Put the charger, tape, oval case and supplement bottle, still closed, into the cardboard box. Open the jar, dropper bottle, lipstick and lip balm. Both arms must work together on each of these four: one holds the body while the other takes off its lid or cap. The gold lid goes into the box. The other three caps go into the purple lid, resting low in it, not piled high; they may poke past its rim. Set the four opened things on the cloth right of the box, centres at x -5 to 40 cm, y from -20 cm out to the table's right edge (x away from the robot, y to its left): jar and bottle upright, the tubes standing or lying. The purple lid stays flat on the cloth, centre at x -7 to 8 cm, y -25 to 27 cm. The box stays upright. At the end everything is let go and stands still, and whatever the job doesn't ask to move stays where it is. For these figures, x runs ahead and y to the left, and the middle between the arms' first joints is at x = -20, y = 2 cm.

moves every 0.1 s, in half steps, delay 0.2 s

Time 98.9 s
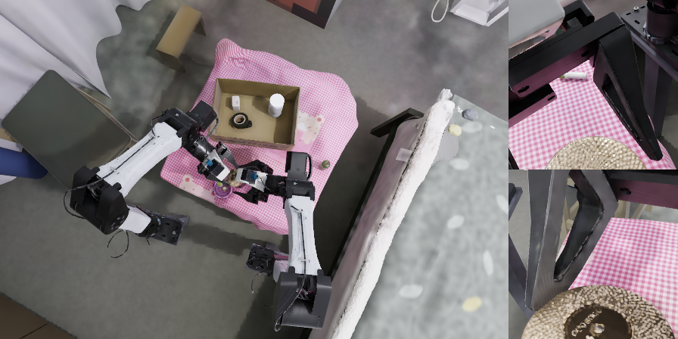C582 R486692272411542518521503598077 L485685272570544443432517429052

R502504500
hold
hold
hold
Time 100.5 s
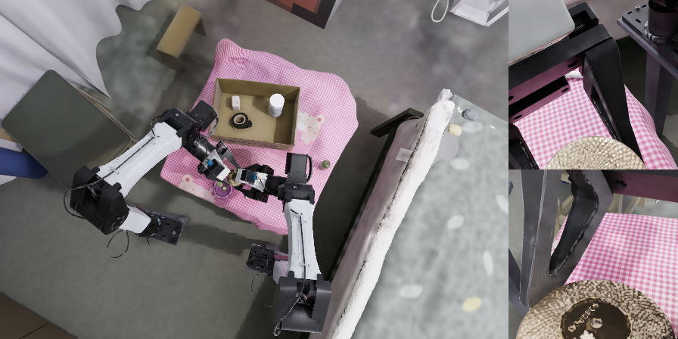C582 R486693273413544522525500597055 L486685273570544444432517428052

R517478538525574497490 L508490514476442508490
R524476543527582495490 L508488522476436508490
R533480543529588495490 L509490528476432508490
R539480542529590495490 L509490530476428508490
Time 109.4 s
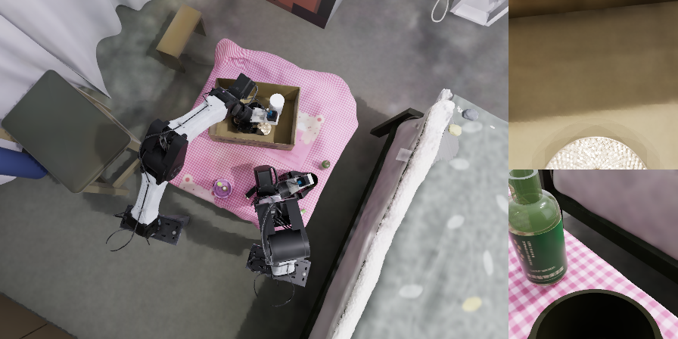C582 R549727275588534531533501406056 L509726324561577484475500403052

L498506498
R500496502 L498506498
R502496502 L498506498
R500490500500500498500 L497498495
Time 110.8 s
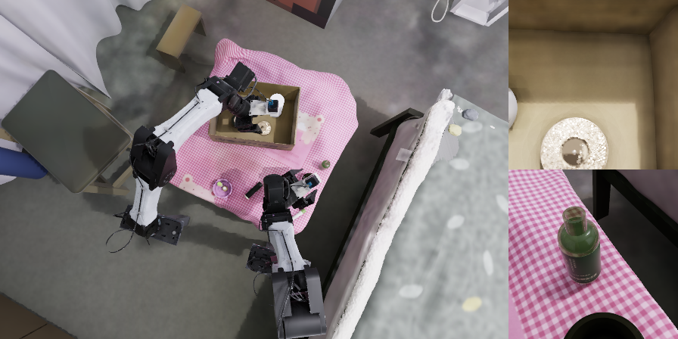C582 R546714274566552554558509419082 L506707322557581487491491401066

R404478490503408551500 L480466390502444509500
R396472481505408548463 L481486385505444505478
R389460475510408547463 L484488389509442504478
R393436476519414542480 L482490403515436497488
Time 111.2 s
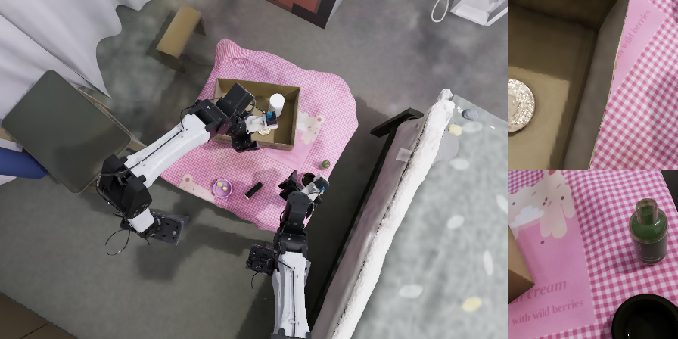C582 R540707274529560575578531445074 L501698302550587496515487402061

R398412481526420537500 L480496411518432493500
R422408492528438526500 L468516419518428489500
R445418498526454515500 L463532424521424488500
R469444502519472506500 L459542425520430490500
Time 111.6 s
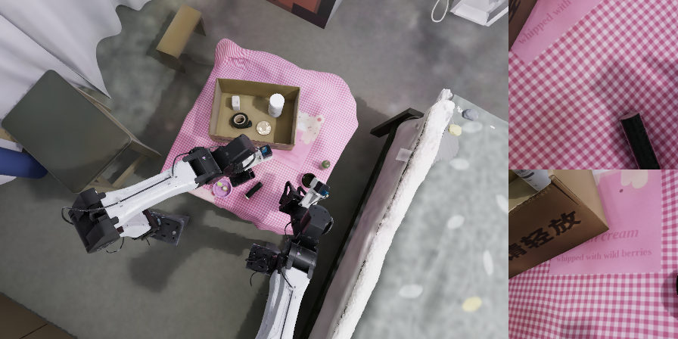C582 R530701269492557582582550473046 L496702279544589509537491408045

R487456506516486499500 L461544426520434490500
R492462509515490497500 L474528444516454489500
R496462509515492495500 L481518460514470490500
R498462510515494495500 L494498491510478488500
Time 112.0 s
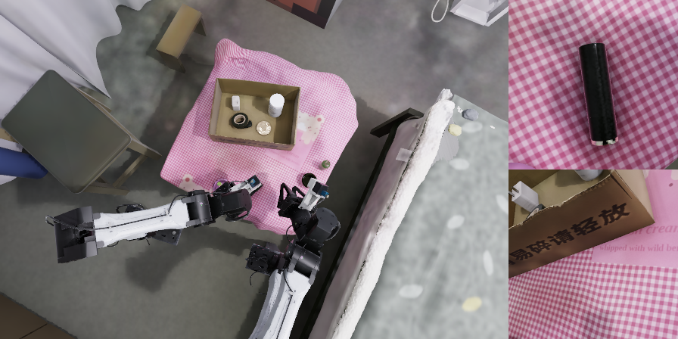C582 R526697268479553582581556484046 L489713259536590524557499418045

R498462512515494495500 L500488510510484488500
R498462512515494495500 L503484517508488487500
R498462512515494495500 L501484516508490489500
R498466510513494494500 L499484514508492491500
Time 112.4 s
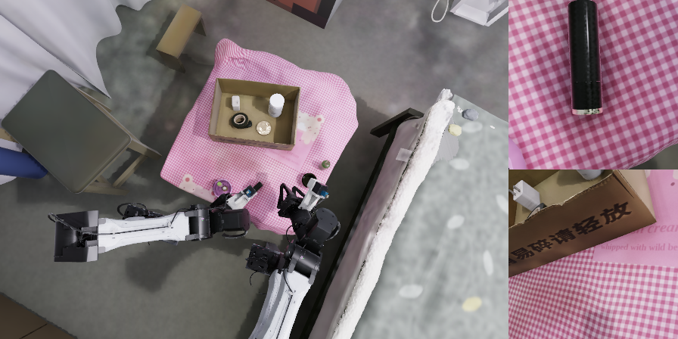C582 R525696268479553582581556485046 L487716254535589529564500423045

R500474508511496496500 L499484514508494491500
R501486506507498497500 L500486510507496493500
R502494502 L501492506505498497500
hold
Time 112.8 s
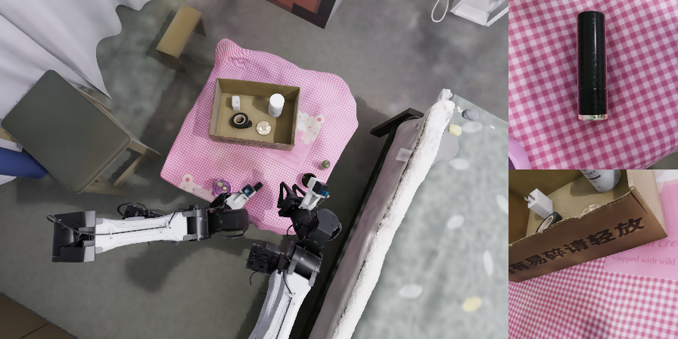C582 R525693269478549584582556490046 L487715256536588531566500425045

hold
hold
hold
hold
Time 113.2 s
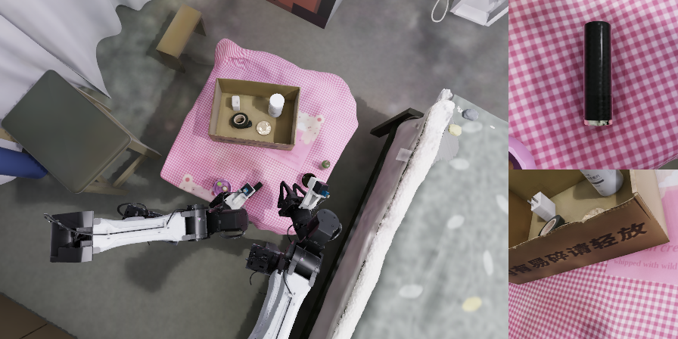C582 R525692269478548585583555491046 L487714256537587533567500425045

L510506500501502496500
L522512504499502494500
L529528509499502494500
L532544516
L527556517
L525558521
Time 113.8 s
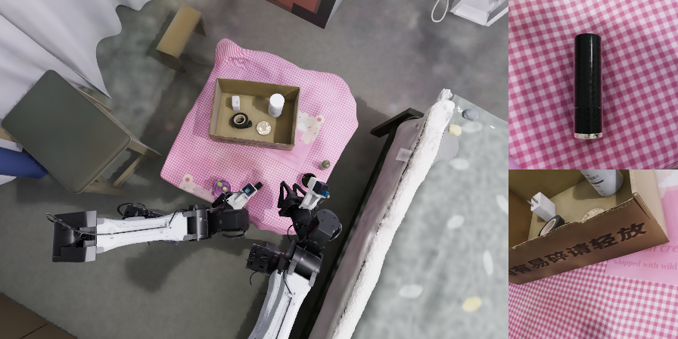C582 R525692269478548585583555491046 L490715257540585534566498425045

L521550518
L517546515498504500500
L512536510498504502500
L507532507497502504500
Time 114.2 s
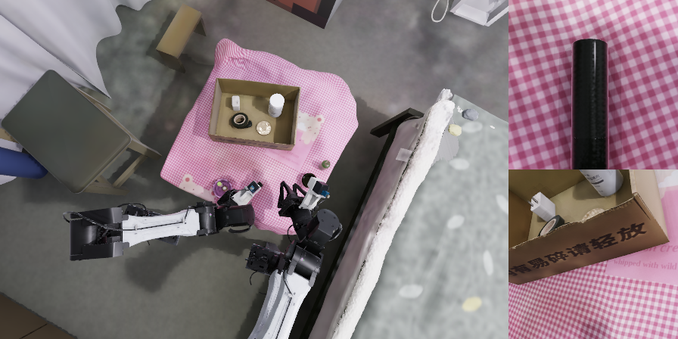C582 R525692269478548585583555491046 L492723259539585535567500426045

L503522505495502503500
L499518504495502503500
L499514504495502503500
L498514502497504504500
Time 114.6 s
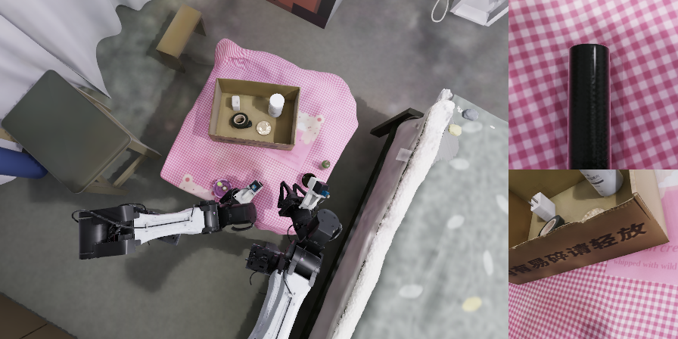C582 R525692269478548585583555491046 L494727260539585535567500426045

L498514500497504506500
L496514499497504506500
L496512499495502505500
L498506500
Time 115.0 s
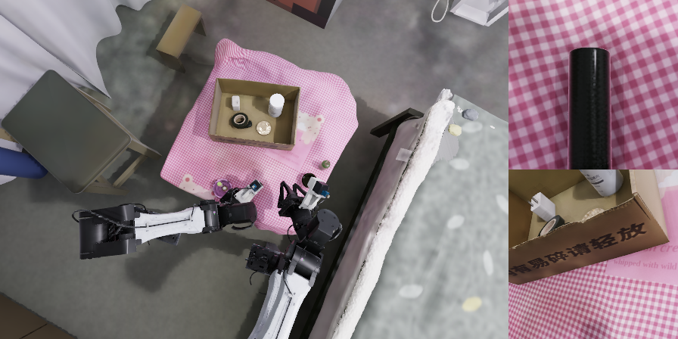C582 R525692269478548585583555491046 L494727261539586534567500425045

hold
hold
hold
hold
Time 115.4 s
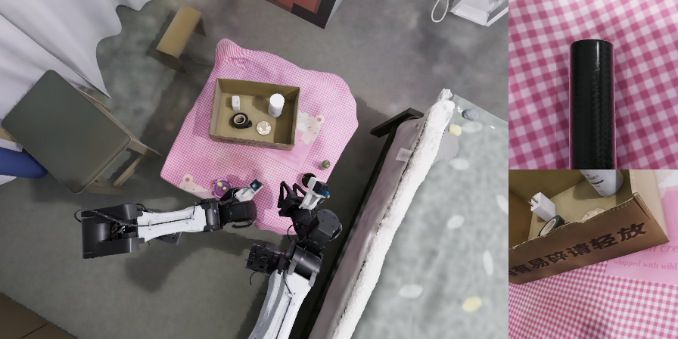C582 R525692269478548585583555491046 L493728261538587533566499425045

hold
hold
L504496501
L504496501
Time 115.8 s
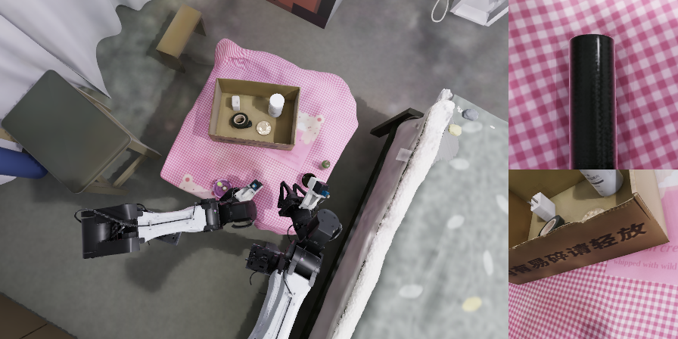C582 R525692269478548585583555491046 L493729261537587532566500425045

L504496501
hold
hold
hold
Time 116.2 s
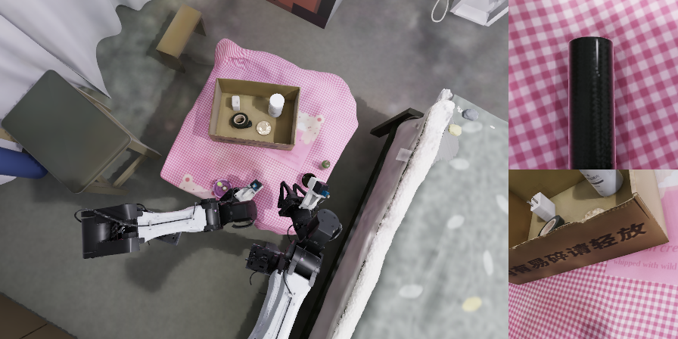C582 R525692269478548585583555491046 L493728261537587532566500425045

L500500502502500498460
L500500500502500498460
L500500500502500498476
L500500502500500498480
L500500502502500498480
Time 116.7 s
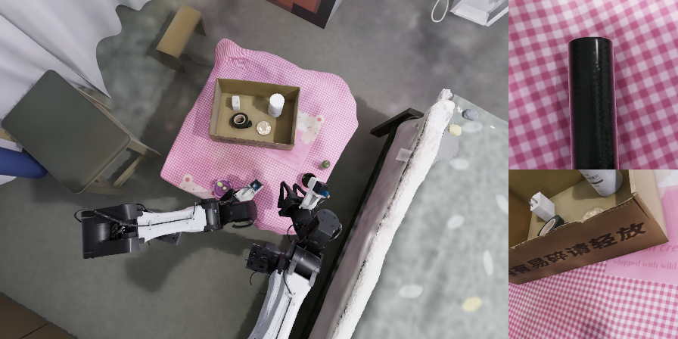C582 R525692269478548585583555490046 L493728261537587532566500425020

L500500500500500498480
R478494486506492509500
R456488472511486516500
R427482446524472525500 L494496499502504502490
R400482426531460530500 L493490495501508506490
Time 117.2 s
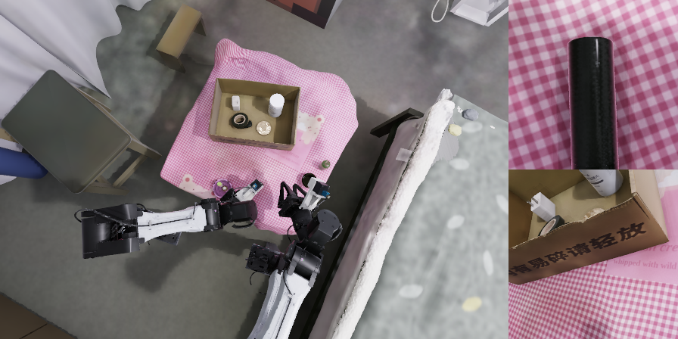C582 R525691268477547585583556492046 L494728261538587532566499425020

R397490430531446532500 L485470495502526502490
R399490442527432531500 L474452495502544500490
R414502468514428533500 L449436503501568492490
R426504484510426532500 L432434506502586488490
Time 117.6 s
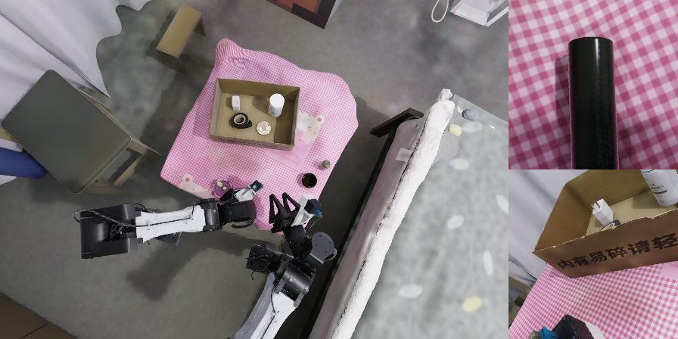C582 R515685260462527588578560515046 L492727261539587531562501421020

R432510504501438529500 L416444505503592486490
R434508516498450524500 L416450494503598484490
R423500528499462514500 L424450492505596483490
R420502538495472513500 L433448489508592479490
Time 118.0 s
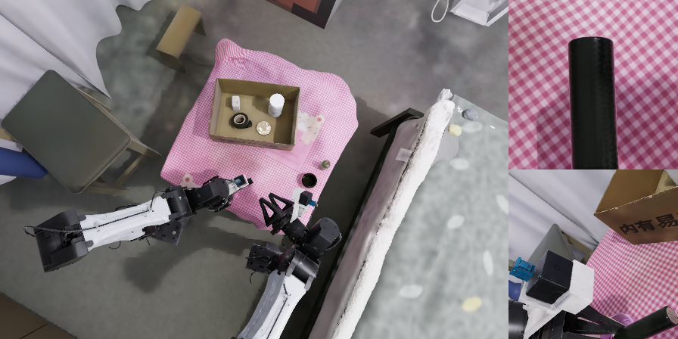C582 R506687259433520572559573535046 L480716267553582521536500407020

R408510546492472511500 L439450487506588479490
R401510553490472508500 L444448485506584479490
R417514543491478506500 L453440489506578477490
R435508533493484505500 L456440488504574476490
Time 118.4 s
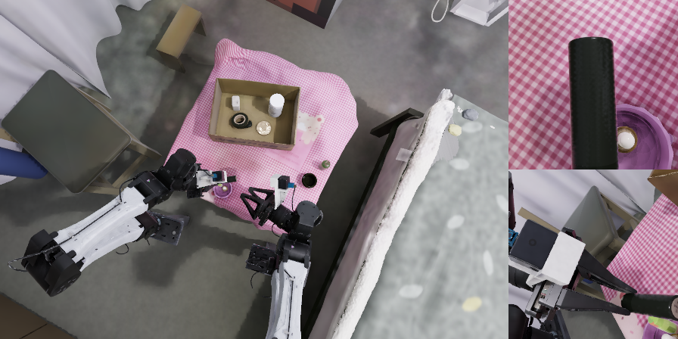C582 R490689263417518553545578543046 L466711274561579506505503400020

R468492520502492502500 L458446486500566478490
R486488512 L459446488498558479490
R493492503 L474452489493540480490
R494500499 L483458491489526484490
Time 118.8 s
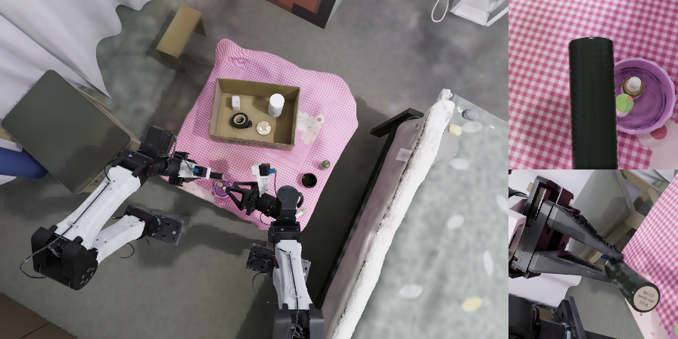C582 R480692267412521543539582541046 L457705279564577492478508403020

R494500499 L497466481488516486490
R494502497 L506472479488510486490
R494502497 L510474478488506486490
R494502497 L512474480488502486490
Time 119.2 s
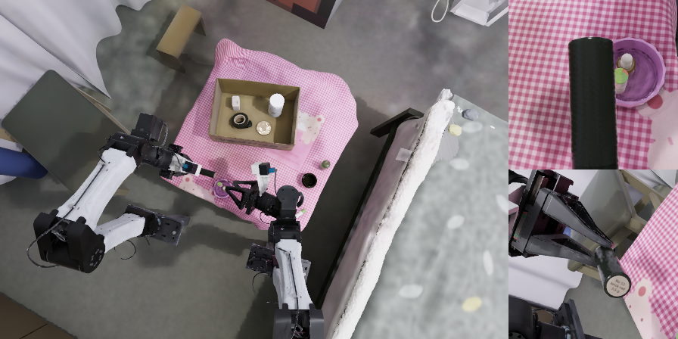C582 R480692268412520543539582542046 L452703281563576485467509406020

R494504497 L511474484488500488490
R496504497 L513474484488500488490
R498504498 L510476488490500488490
R498504498 L510482492494500491490
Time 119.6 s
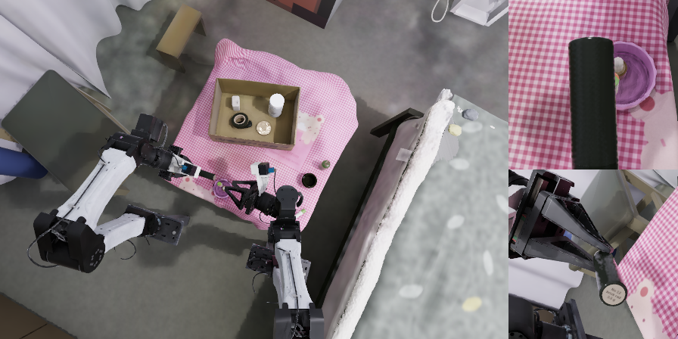C582 R480691268412519543539582543046 L452702280564575483465508407020

R498504498 L505490495495500493490
R500504498 L503496496
R500504498
R500504498
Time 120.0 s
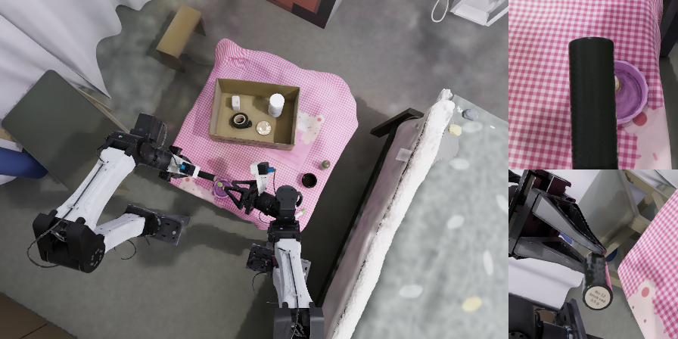C582 R480691268412519543539582543046 L454699279567571480465507406020

R500504498
R500504498
R500504498
R500504498
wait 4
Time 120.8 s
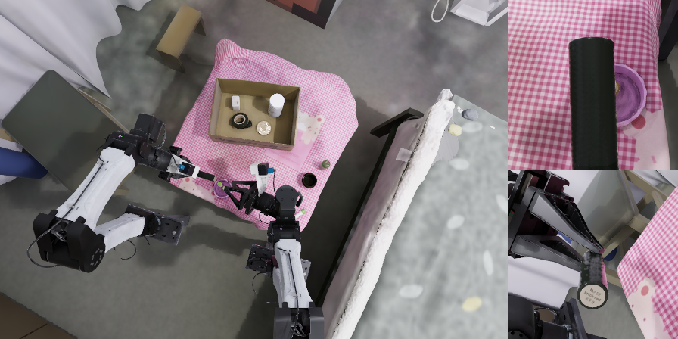C582 R480692268412519543539582542046 L454699278568571480465506406020

R494498511500504500500
R485496524502508498500
R463498534502508498500
R447496543504506499500
R443494542504504501500
R447484545508504501500
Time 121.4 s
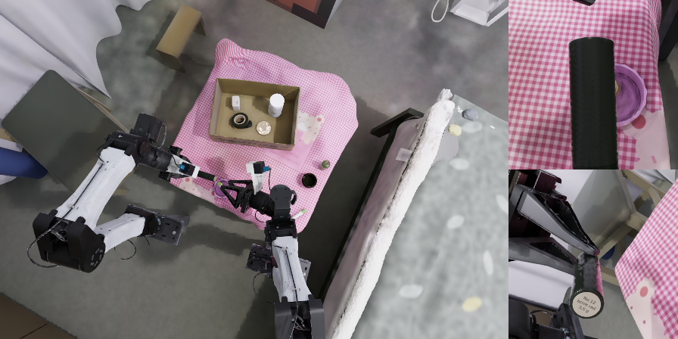C582 R475694269412522542540583540046 L454699279568571480466506406020

R460476539512504502500
R470478529510502502500
R485478524510502502500
R492476519509502504500
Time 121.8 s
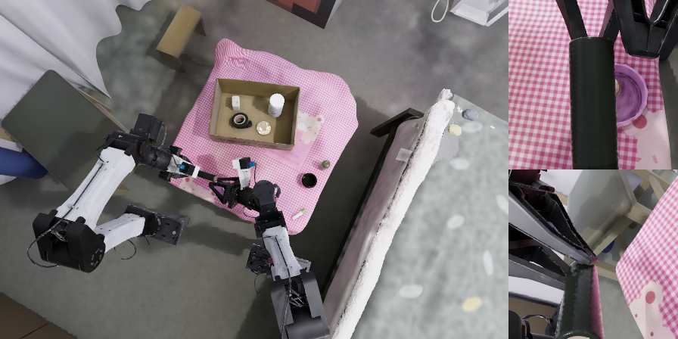C582 R467697272412525540540583538046 L454699279568571480466507406020

R495476517509502504500
R495476515509500504500
R495478513508500501500
R495478513508500501500
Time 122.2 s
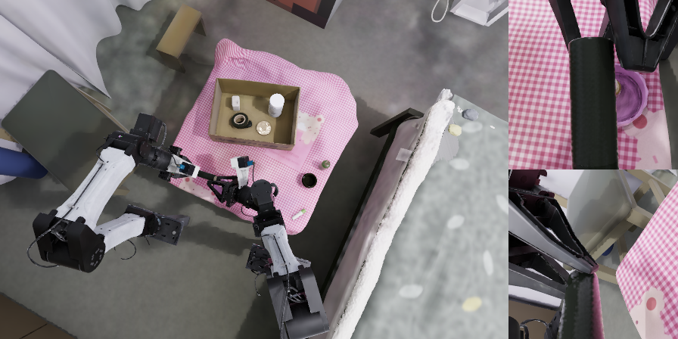C582 R466697273412524541541583538046 L454699279568571480466507406020

R496480511508500501500
R497488506
R500494502
hold
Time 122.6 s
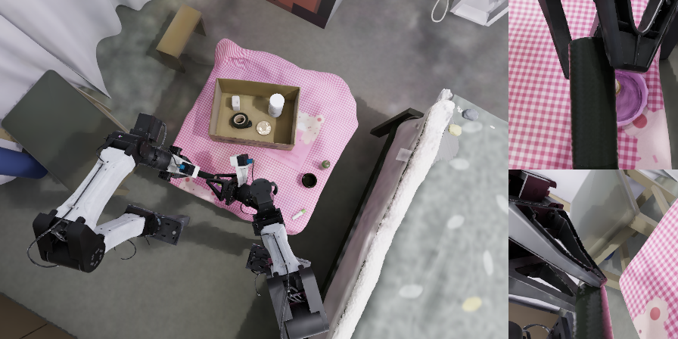C582 R466695274412523542540582540046 L454699279568571480465507406020

hold
hold
R500498500500500500460
R500498500500500500460
R500498500500500500475
